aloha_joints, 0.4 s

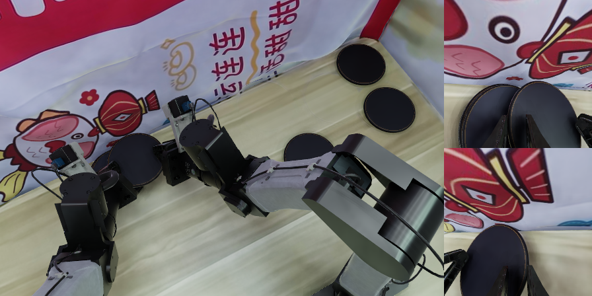R joints 23 99 37 30 -3 29, 394 -49 67, 75 38 -54, 14 -89 -43, 21. L joints -24 100 38 29 0 -31, 402 55 66, 77 -33 -54, -9 -90 43, 22. Camera 54 5 817, 35 -19 -92, -47 -88 0
[-0.417, 1.750, 0.669, 0.507, -0.006, -0.535, 0.23, 0.407, 1.735, 0.645, 0.519, -0.048, 0.502, 0.23]

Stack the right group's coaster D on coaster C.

[-0.292, 1.737, 0.604, 0.540, 0.222, -0.441, 0.23, 0.537, 1.860, 0.791, 0.507, -0.010, 0.567, 0.22]
